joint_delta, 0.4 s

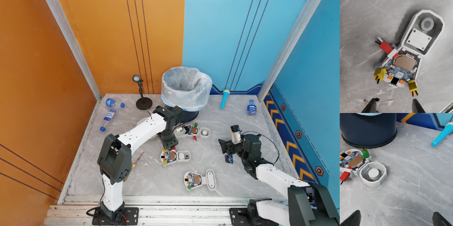R joints 6 70 22 19 -11 -8, 342 -237 101, 83 27 -48, 33 -94 3, 82. L joints -38 111 97 -74 1 24, 292 70 115, 1 -4 -100, -89 -46 1, 40. Camera -123 51 882, 63 1 -77, 1 -100 -1

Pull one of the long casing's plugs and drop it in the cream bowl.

R586576622292199232501 L589399431518504411499
